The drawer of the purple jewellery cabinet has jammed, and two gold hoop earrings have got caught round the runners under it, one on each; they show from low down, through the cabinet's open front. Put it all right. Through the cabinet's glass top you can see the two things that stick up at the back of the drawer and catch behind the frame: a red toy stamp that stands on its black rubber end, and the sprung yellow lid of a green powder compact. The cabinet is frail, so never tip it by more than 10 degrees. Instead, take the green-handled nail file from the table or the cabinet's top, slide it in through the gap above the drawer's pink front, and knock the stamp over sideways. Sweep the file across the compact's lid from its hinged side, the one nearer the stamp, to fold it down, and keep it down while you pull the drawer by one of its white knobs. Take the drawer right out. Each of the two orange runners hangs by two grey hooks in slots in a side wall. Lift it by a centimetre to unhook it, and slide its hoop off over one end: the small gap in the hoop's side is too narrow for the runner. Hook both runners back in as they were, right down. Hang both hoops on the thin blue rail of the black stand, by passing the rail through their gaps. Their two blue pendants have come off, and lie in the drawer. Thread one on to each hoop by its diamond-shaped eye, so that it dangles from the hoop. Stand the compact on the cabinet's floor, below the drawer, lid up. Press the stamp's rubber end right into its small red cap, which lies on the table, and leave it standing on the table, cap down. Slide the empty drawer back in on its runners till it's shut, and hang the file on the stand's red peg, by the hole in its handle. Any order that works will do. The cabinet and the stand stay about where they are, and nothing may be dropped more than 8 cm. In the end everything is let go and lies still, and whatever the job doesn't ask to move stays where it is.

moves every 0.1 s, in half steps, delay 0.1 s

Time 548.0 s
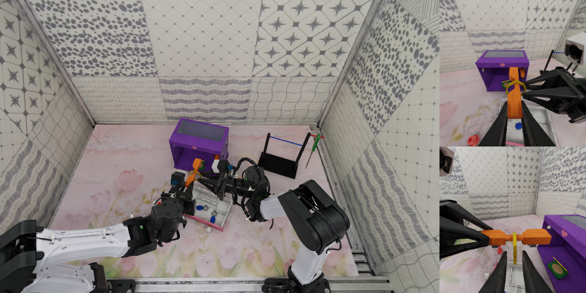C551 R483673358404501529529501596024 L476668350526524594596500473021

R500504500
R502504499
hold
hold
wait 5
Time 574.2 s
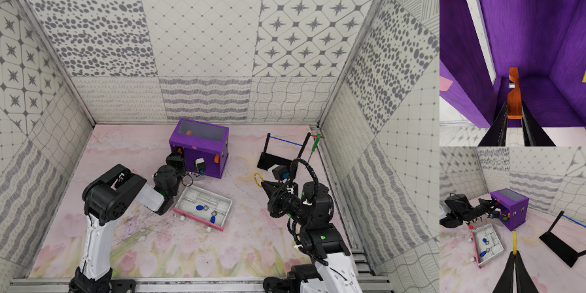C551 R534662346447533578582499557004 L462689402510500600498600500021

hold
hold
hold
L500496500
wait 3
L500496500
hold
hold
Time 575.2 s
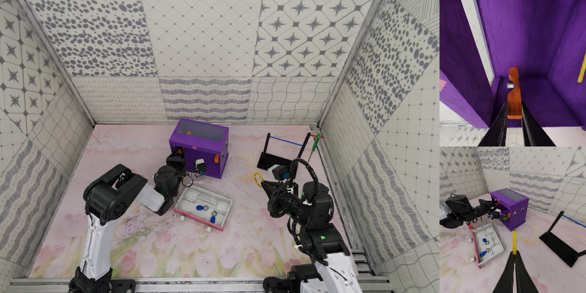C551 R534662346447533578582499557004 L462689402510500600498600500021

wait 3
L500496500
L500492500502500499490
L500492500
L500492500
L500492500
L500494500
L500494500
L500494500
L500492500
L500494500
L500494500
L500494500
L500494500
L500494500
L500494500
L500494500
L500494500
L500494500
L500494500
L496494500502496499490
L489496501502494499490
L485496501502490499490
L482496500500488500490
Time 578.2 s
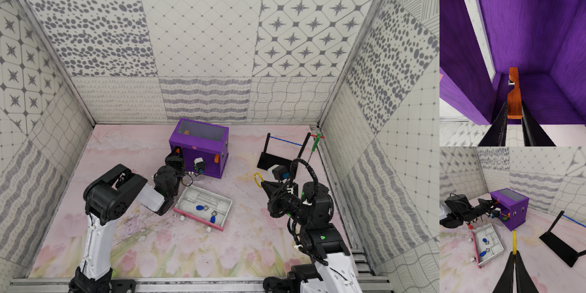C551 R534662346447533578582499557004 L460689402505499600499600501021

L476498501500486500490
L476498501500486500490
L471498501500484500490
L470498502500484500490
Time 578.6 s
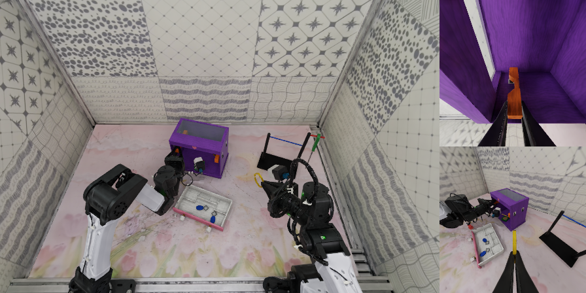C551 R534662346447533578582499557004 L459689402504499600499600501021

L470500502500484500490
L471500501500484500490
L471500501500486500490
L473500500500486500490
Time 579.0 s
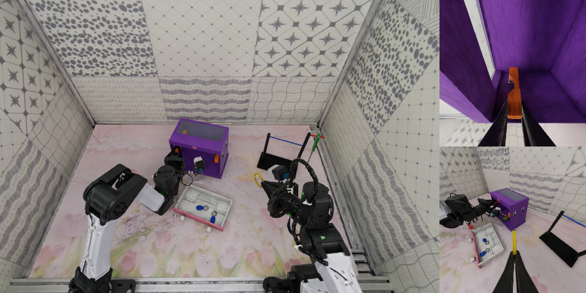C551 R534662346447533578582499557004 L459688402503499600499600501021

L473500500500486500490
L473500500500486500490
L473500500500486500490
L473500500500486500490
L473500500500486500490
L473500500500486500490
L476500501500488500490
L476500501500488500490
L478500500500490500490
L482500500500492500490
L482500500500492500490
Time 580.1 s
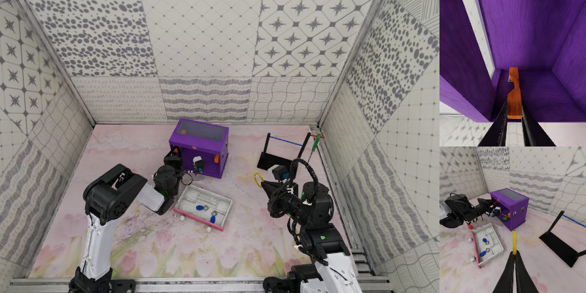C551 R534662346447533578582499557004 L458689402501499600499600501021

L482500500500492500490
L482500500500492500490
L484500499500492500490
L484500499500492500490
L484500499500492500490
L484500499500492500490
L484500499500492500490
L484500499500492500490
L488506499498494501490
L493512499496496502490
L497516499495500503490
L499518498493500504490
L499524498491500505490
L500530500489500505490
L500530500489500505490
L500530500489500505490
L500530500489500505490
L500530500489500505490
L500530500489500505490
L500530500489500505490
L500530500489500505490
L500528500489500505490
L500524500492502506490
L500520500494502505490
L502516499496502505490
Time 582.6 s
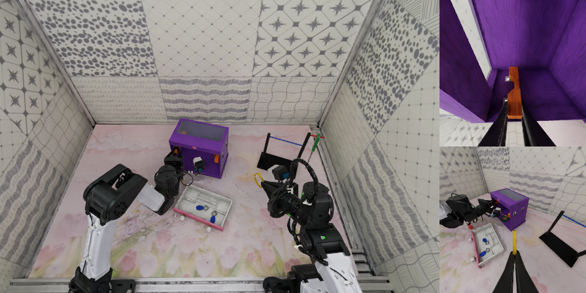C551 R534662346447533578582499557004 L457690402500502600498600498021

L502514499
L500514500
L502514499
L500514500
L500514500
L502512499
L502512499
L502512499
L502512499
L502512499
L502512499
L504502500502500499530
L508492498505498497530
L511492499505500497525
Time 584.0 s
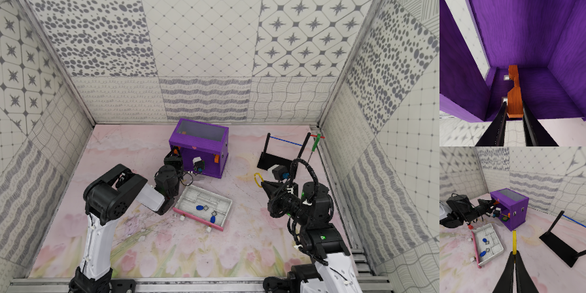C551 R534662346447533578582499557004 L456691402497503600497600497036

L522478500511508495500
L523478502511510495500
L523478502511510495500
L523478502511510495500
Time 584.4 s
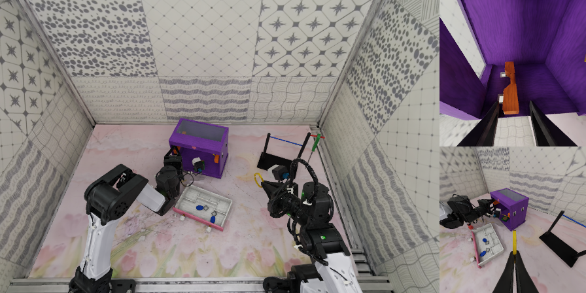C551 R534662346447533578582499557004 L455692402494504600497600495049

L523478502511510495500
L524478503511510495500
L524478503511510495500
L524478503511512495500
L524478503511512495500
L524478503511512495500
L524478503511512495500
L524478503511512495500
L524478503511512495500
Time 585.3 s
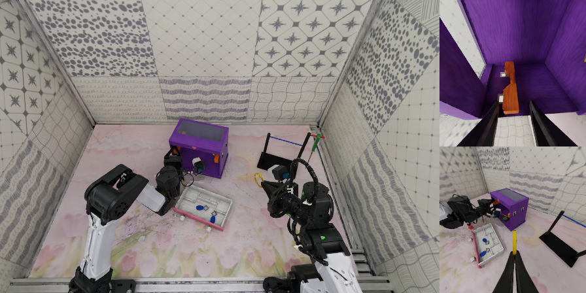C551 R534662346447533578582499557004 L455692402494504600497600496049

L524478503511512495500
L524478503509512495500
L522478504507510496500
L522478504507510496500
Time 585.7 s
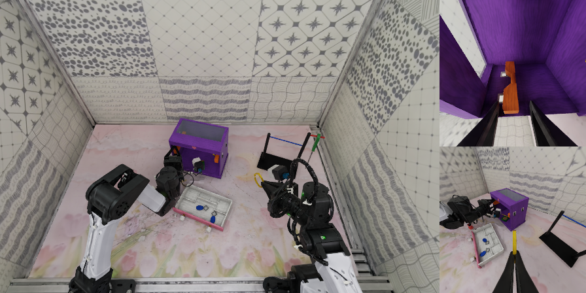C551 R534662346447533578582499557004 L455692402494503600497600497049

L522478504507510496500
L522478504507510496500
L522478504507510496500
L524476490507510496507
L524476477507510496506
L522478464505510497500
L523478452504512498500
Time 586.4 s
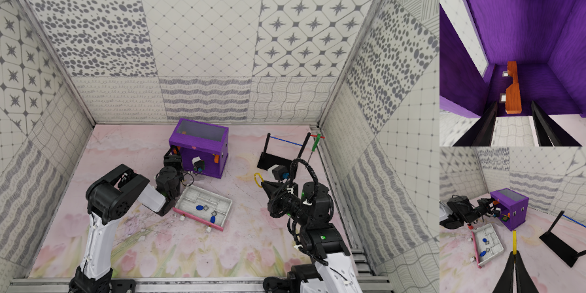C551 R534662346447533578582499557004 L455692401493502600498600498055

L523466435504512495500
L526446424506512495500
L541438412500514491500
L546442409491514491500
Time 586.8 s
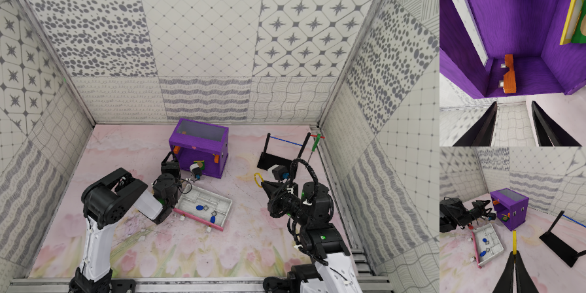C551 R534662346447533578582499557004 L454691392492504600496600496055

L548464422476514492500
L545494434459514494500
L543524444447514498500
L545542448439514499500
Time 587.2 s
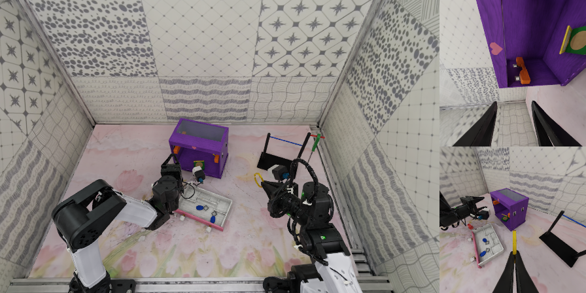C551 R534662346447533578582499557004 L458682382494511599500599489055

L550546448436514499500
L548546444436514499500
L545546439434514498500
L543546435433514496500
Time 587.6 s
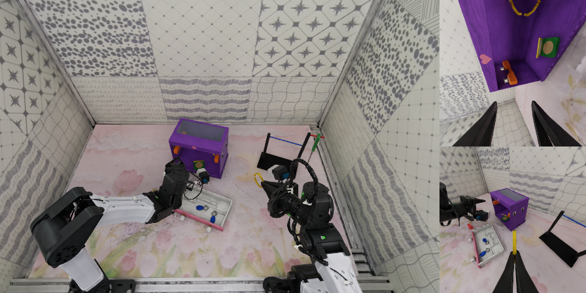C551 R534662346447533578582499557004 L462685379494535593500594465055

L543542431433514496500
L542540425432514494500
L543540422432514494500
L542544418430514495500
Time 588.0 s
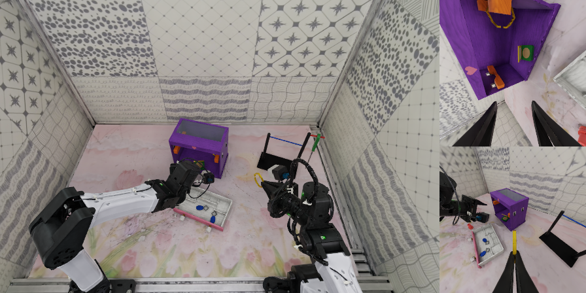C551 R534662346447533578582499557004 L467686374496558582501582442055

L541552417428512496500
L539556413427512497500
L538552411427512497500
L537546409426512495500
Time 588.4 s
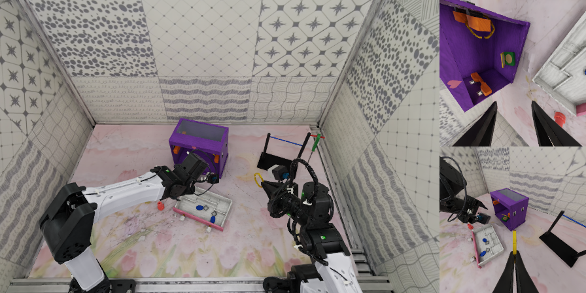C551 R534662346447533578582499557004 L471689370498576564500565424055

L536540408426510495500
L535536406426510495500
L533536402426508495500
L531534401427508497500
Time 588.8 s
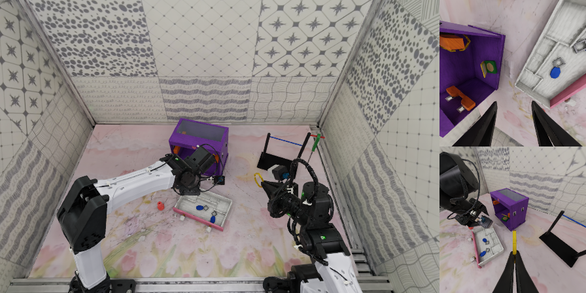C551 R534662346447533578582499557004 L477693364500591542499542409055

L526542406429506498500
L523546412436506497500
L516544418445504497500
L511538429458504497500
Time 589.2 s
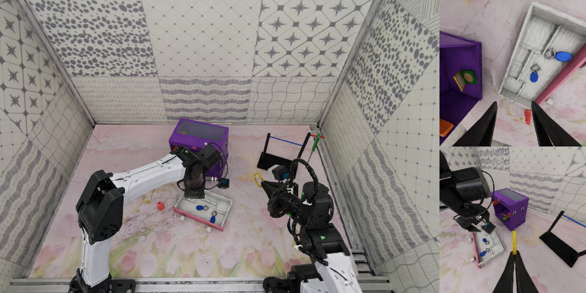C551 R534662346447533578582499557004 L480699359500598520497520402055

L512528440469504496500
L513522451477502494500
L512524453478502496500
L510528454478502496500
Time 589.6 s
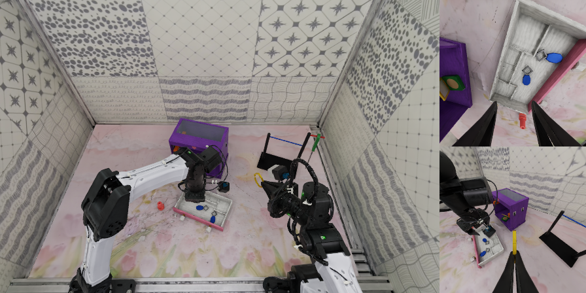C551 R534662346447533578582499557004 L481702356500599513497513401055

L508532453479502497500
L508532453480502497500
L508528453480502497500
L509522455480502497500
